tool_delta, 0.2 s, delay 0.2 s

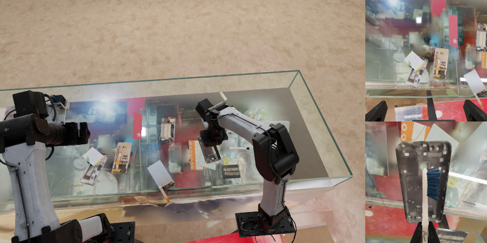R 113 857 427, 0 100 0, 97 0 25, 8. L -365 613 341, -3 89 45, 100 -1 9, 95. Camera 923, -1 84 54, 100 2 0

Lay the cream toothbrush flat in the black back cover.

R512498540500501500495 L500500500
